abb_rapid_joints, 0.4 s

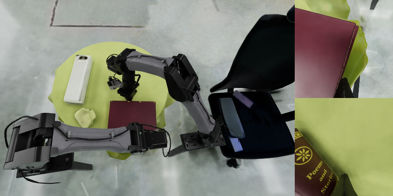R joints 47 136 112 -78 -16 -9, 241 -18 15, -35 4 -94, 76 -58 -31, 0. L joints -91 114 81 -51 -17 -6, 50 -39 32, 31 -9 -95, -95 -12 -29, 0. Camera -87 1 719, 42 -15 -90, -15 -98 9
T_ROB_R: MoveAbsJ [47.0,136.3,111.8,-77.6,-16.0,-9.3], vmax, fine, tool0;
T_ROB_R: g_MoveTo 0.0;
T_ROB_L: MoveAbsJ [-90.7,114.3,80.9,-50.7,-17.3,-6.3], vmax, fine, tool0;
T_ROB_L: g_MoveTo 0.0;

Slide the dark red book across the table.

T_ROB_R: MoveAbsJ [53.5,130.9,104.5,-79.0,-20.4,-9.1], vmax, fine, tool0;
T_ROB_L: MoveAbsJ [-95.0,117.1,86.5,-59.9,-21.9,-9.3], vmax, fine, tool0;
